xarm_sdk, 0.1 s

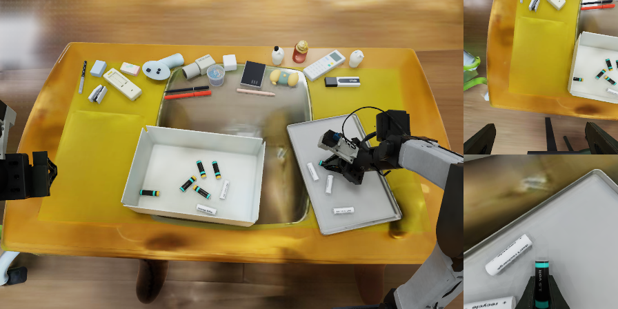R 381 -258 18, 27 57 -78, 90 -44 -1, 13. L 272 355 307, 47 1 -88, 0 -100 -1, 92. Camera 36 21 818, 44 -3 -90, -6 -100 0
right.set_servo_cartesian([381.0, -258.5, 17.9, -179.6, -39.0, 63.6])
right.set_gripper_position(123)
left.set_servo_cartesian([272.1, 354.5, 307.1, -179.1, -28.0, -0.4])
left.set_gripper_position(850)

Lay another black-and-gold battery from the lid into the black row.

right.set_servo_cartesian([382.1, -258.5, 29.8, -181.5, -39.3, 64.8])
right.set_gripper_position(0)
left.set_servo_cartesian([272.1, 354.5, 307.4, -179.1, -28.1, -0.4])
